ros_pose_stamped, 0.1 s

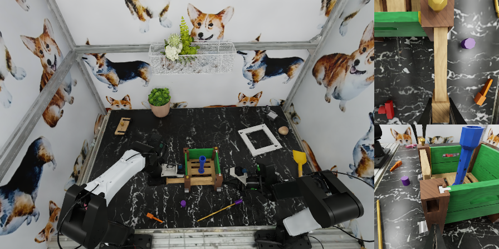R 218 -106 71, 18 93 -31, 98 -19 -1, 0. L 218 159 113, -1 -26 -97, -100 0 1, 18. Camera -130 61 891, 64 -1 -76, -3 -100 -1
right_pose: {position: {x: 0.2179, y: -0.1062, z: 0.0709}, orientation: {x: -0.627, y: -0.514, z: -0.449, w: 0.377}}
right_gripper: {position: 0.0000}
left_pose: {position: {x: 0.2183, y: 0.1586, z: 0.1128}, orientation: {x: 0.701, y: -0.701, z: 0.089, w: 0.094}}
left_gripper: {position: 0.0180}

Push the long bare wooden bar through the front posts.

right_pose: {position: {x: 0.2178, y: -0.1063, z: 0.0708}, orientation: {x: -0.627, y: -0.513, z: -0.449, w: 0.377}}
left_pose: {position: {x: 0.2242, y: 0.1501, z: 0.1127}, orientation: {x: 0.697, y: -0.706, z: 0.086, w: 0.090}}
left_gripper: {position: 0.0154}
